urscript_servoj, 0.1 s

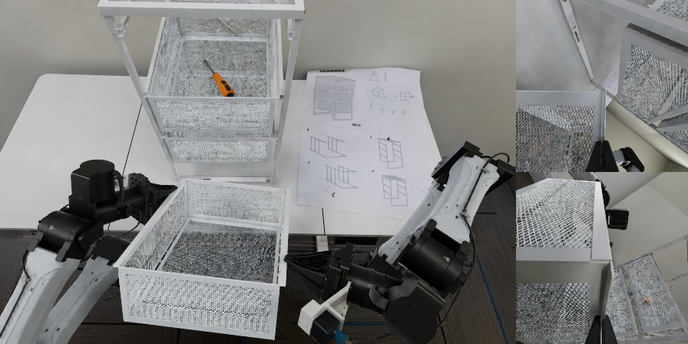R joints 141 41 45 -31 70 -31, -40 -73 308, 35 92 -16, 56 -7 83, 4. L joints -17 19 29 -47 27 -97, 153 186 176, 56 -63 -53, 64 -9 77, 3. Camera -166 -11 828, 50 -1 -87, 2 -100 2
servoj([2.4569, 0.7147, 0.7773, -0.5412, 1.2201, -0.5459]) # right
rq_move(245) # right
servoj([-0.2978, 0.3333, 0.5134, -0.8176, 0.4628, -1.6916]) # left
rq_move(246) # left

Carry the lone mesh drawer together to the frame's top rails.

servoj([2.4602, 0.8198, 0.9999, -0.7134, 1.2765, -0.6077]) # right
rq_move(255) # right
servoj([-0.2390, 0.4210, 0.7328, -0.8415, 0.4848, -1.6395]) # left
rq_move(255) # left
